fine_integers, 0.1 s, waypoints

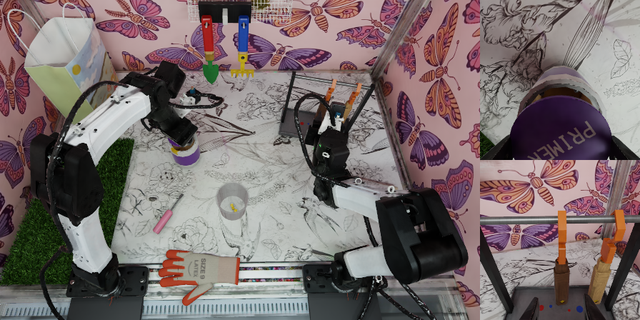R 400 -282 189, 96 -23 -12, -24 -97 0, 36. L 377 134 134, 16 -13 -98, -61 -79 0, 76. Camera -93 -21 849, 47 -2 -88, -2 -100 2
40006,-28189,18853,22259,-2622,19656,3615,37689,13399,13403,28943,-9858,3029,7641

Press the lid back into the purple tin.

39987,-28195,18977,22276,-2711,19506,3662,37700,13329,13178,28958,-9926,2954,3534
